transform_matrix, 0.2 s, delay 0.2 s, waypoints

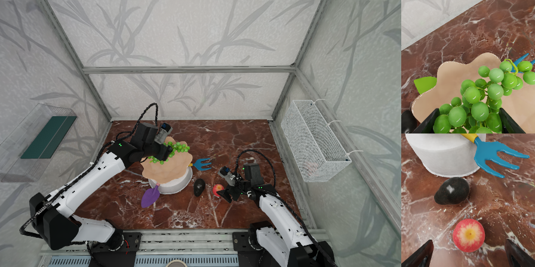R 213 -168 99, 37 64 -67, 83 -55 -6, 85. L 337 98 245, 62 -31 -72, -53 -84 -9, 68. Camera -126 -63 886, 64 0 -76, 0 -100 0
right matrix: 0.408 0.834 0.370 0.213 0.539 -0.548 0.639 -0.168 0.736 -0.061 -0.674 0.099; gripper: 0.085
left matrix: 0.576 -0.534 0.619 0.337 -0.441 -0.841 -0.315 0.098 0.688 -0.091 -0.720 0.245; gripper: 0.068

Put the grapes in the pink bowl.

right matrix: 0.327 0.868 0.374 0.207 0.559 -0.497 0.664 -0.167 0.762 -0.008 -0.647 0.084
left matrix: 0.553 -0.480 0.681 0.331 -0.373 -0.874 -0.312 0.097 0.745 -0.082 -0.662 0.253; gripper: 0.061
